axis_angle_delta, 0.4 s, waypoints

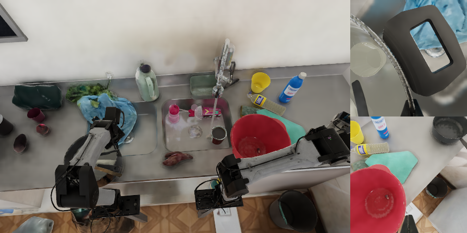R 110 -530 348, 47 -46 -76, -70 -71 0, 0. L 285 249 104, 24 27 -93, 67 -74 -4, 4. Camera -129 -40 988, 51 -2 -86, -7 -100 -2

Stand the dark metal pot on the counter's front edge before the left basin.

right rotation: -0.38 0.89 0.24 0.1
left position: 0.2 -0.1 0.1; rotation: -0.58 -0.34 -0.74 0.5; gripper: 4.4
